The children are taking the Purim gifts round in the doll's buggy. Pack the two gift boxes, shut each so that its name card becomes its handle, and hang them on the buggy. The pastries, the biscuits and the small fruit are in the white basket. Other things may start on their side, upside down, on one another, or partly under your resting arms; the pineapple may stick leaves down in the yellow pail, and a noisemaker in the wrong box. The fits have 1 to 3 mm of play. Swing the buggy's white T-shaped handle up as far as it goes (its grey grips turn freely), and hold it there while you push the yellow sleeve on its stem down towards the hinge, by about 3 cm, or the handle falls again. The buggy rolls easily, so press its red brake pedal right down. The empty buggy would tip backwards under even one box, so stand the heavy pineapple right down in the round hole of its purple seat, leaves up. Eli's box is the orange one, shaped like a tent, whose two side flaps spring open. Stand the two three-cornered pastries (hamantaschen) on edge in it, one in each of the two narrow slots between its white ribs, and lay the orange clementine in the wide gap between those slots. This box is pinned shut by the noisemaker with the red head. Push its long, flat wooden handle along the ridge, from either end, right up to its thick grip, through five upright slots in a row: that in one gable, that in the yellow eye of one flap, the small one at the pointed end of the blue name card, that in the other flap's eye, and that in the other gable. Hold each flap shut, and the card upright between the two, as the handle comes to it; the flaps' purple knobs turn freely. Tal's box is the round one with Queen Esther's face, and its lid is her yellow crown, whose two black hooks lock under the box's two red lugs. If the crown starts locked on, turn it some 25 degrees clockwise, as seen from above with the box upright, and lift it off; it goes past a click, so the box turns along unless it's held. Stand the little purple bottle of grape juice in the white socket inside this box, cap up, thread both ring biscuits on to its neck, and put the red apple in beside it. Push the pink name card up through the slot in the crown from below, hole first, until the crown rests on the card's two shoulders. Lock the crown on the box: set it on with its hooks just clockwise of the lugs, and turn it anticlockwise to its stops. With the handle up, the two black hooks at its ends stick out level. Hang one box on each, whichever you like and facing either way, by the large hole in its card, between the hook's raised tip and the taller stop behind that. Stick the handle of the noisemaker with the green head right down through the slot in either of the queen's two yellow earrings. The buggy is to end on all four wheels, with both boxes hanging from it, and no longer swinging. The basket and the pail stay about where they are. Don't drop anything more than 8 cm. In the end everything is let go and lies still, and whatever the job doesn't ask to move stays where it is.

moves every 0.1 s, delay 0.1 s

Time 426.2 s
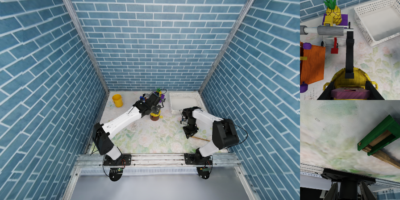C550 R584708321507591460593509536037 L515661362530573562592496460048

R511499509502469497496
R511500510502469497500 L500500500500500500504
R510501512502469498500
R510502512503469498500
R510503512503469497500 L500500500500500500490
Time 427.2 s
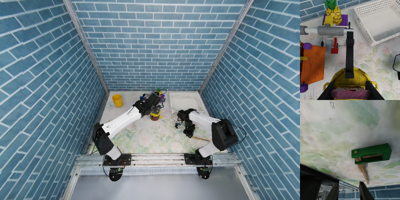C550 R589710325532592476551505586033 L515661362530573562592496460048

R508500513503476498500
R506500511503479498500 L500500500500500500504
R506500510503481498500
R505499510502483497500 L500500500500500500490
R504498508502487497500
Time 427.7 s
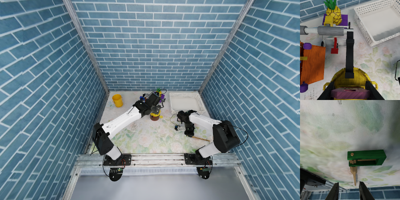C550 R590712328536592484532503595033 L515661362530573562592496460048

R503498507502490498500 L500500500500500500504
R503498505502493498500
R503497504502495498500
R503497504502496498500 L500500500500500500490
R503497504501496498500
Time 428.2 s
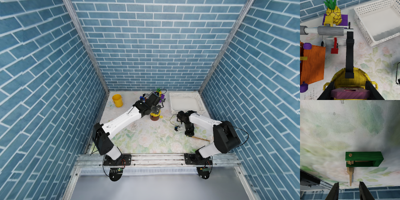C550 R591712329538592488525503597033 L515661362530573562592496460048

R502498503501497499500 L500500500500500500504
R501498502
R501499502
R500499501 L500500500500500500490
hold
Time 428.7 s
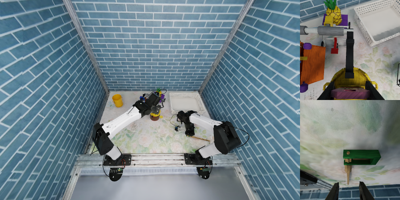C550 R592711329539591490522501597033 L515661362530573562592496460048

L500500500500500500504
L501501500503500500500
L502503501506501500500
L503504503509501500490
L503503506511501500490
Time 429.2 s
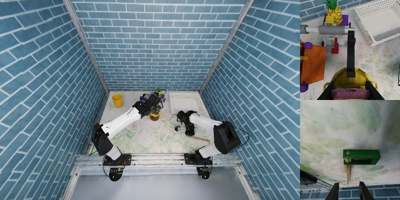C550 R592711330539591490522501598033 L514662362530572563592496461048

L506499509509502500504
L506495511508501499500
L506493510506501499500
L505496508504501500490
L504499505503501501490
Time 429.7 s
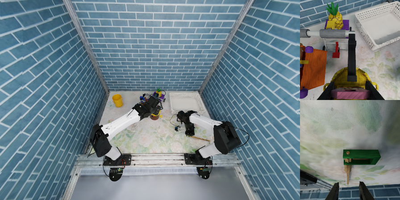C550 R592711330539591490522501598033 L515663364531567568592498460048

L503500504502501501504
L503500504
L503501504
L503501504502500501490
L502502503
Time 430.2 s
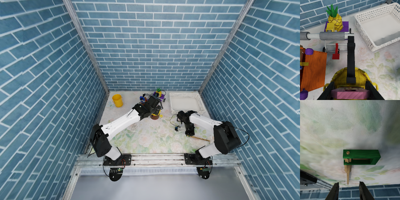C550 R592711330539591490522501598033 L515662364532566569591499459048

L502503502500500501504
L502504501
L501504500
L501502499499500501490
hold
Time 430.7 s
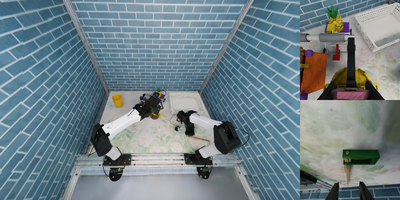C550 R591711330539592490522501598033 L516663365531565569591500459048

L500499499500500500504
hold
hold
L500499500500500500490
hold
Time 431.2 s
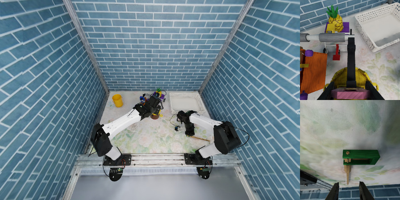C550 R591711330539592490522501598033 L516663365531565569591500459048

L500499500500500500504
hold
hold
L500499500500500500490
hold
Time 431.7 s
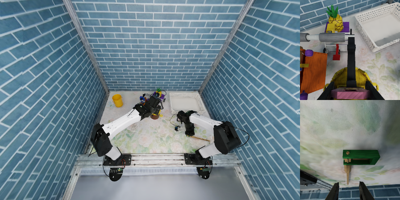C550 R591711330539592490522501598033 L516663365531566569591500459048

L500499500500500500504
hold
hold
L500501500500500500490
hold
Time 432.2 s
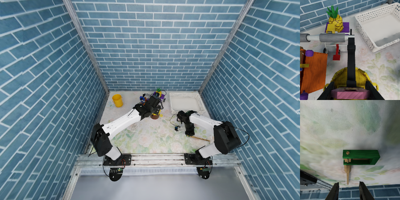C550 R591711330539592490522501598033 L516662365531565569591500459048

L502501499500500500504
L503500498
L503500499
L503500499500501500490
L502500499
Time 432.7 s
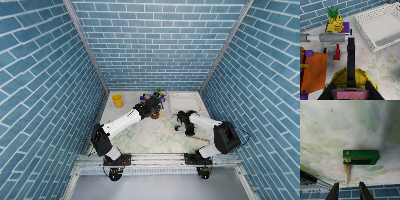C550 R591711330539592490522501598033 L516662365530565569591500459048

L502500499500501499504
L502500499
L502500499
L502500499500501500490
L501500499
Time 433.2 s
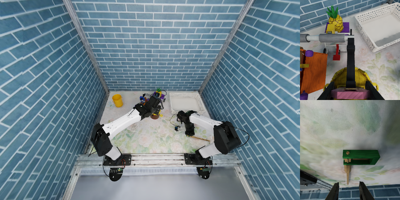C550 R591711330539592490522501598033 L516662365530565569591500459048

L501500499500501499504
hold
hold
L501501499500500500490
hold
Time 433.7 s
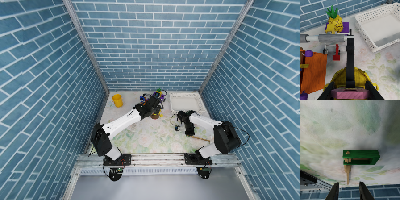C550 R591711330539592490522501598033 L516662365531565569591500459048

L500501499500500500504
hold
hold
L500501499500500500490
hold
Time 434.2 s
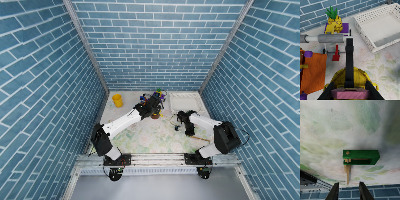C550 R591711330539592490522501598033 L516662365531565569591500459048

L499501499499500500504
hold
hold
L499501500500500500490
L498501501
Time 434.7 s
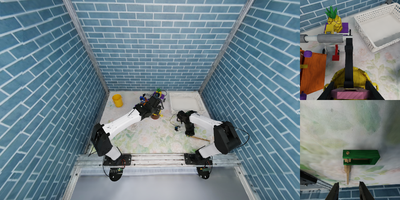C550 R591711330539592490522501597033 L516662365531565569591500459048

L496501503500499500504
L497499503
L499498502
L499498502500500500490
L499498502
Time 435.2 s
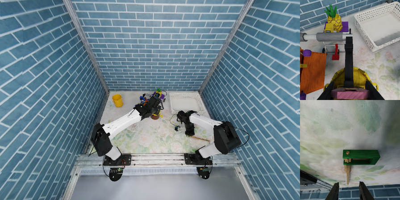C550 R591711330539592490522501597033 L516663365531566569591500459048

L499498502500500500504
L499498502
L498498502
L499498502500499500490
L499498501
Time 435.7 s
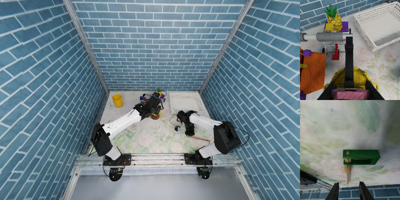C550 R591711330539592490522501597033 L516663365531566569591500459048

L500497501500500500504
L500498501
L500498501
L501499500500500500490
hold
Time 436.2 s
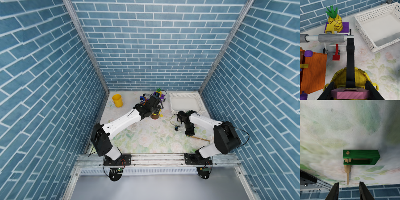C550 R591711330539592490522501597033 L516662365531566569591500459048

L500500500500500500504
hold
hold
L500501500500500500490
hold
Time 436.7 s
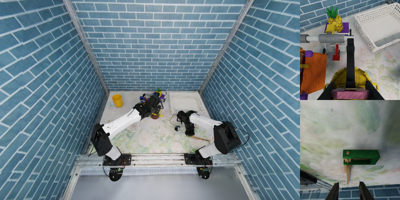C550 R591711330539592490522501597033 L516662365531566569591500459048

L500501500500500500504
hold
hold
L500501500500500500490
hold
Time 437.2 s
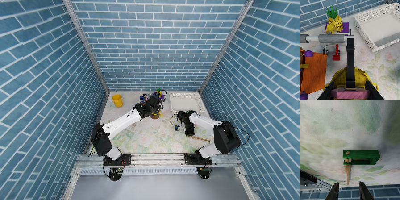C550 R591711330539592490522501597033 L516662365531566569591500459048

L500502500500500500504
L501501502
L502501503
L503501505500500500490
L504501507
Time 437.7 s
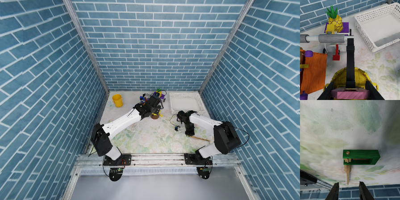C550 R591711330539592490522501597033 L516662365531566569591500459048

L505500508501500500504
L505496509
L505494507
L504494507501500498490
L504494506
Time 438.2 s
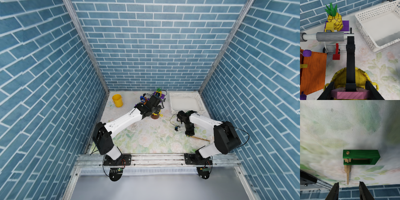C550 R591711330539592490522501597033 L517664367530567568591501459048

L503494505501500498504
L503494504
L503494504
L502494504502500499490
L502495503
